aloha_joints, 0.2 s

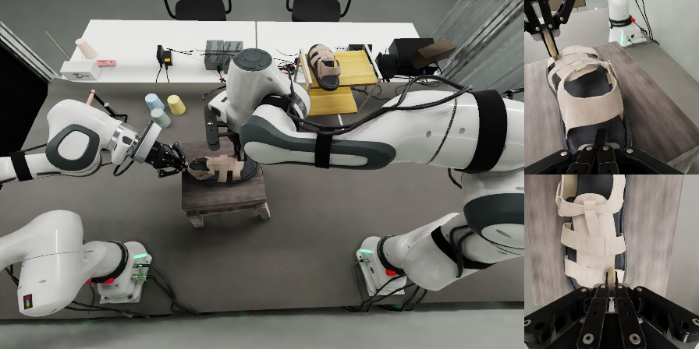R joints 34 12 28 -97 -1 116 -37, 310 53 335, -1 16 -99, 99 16 2, 5. L joints -76 -52 51 -162 -18 141 87, 270 215 304, -20 -76 -62, -96 27 -3, 1. Camera -22 -8 932, 40 -3 -92, -2 -100 2
[-1.323, -0.901, 0.888, -2.826, -0.319, 2.459, 1.520, 0.01, 0.593, 0.214, 0.484, -1.697, -0.018, 2.026, -0.643, 0.05]

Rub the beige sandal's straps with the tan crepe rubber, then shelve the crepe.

[-1.347, -0.839, 0.922, -2.836, -0.312, 2.489, 1.540, 0.00, 0.629, 0.285, 0.493, -1.604, -0.045, 1.980, -0.601, 0.00]
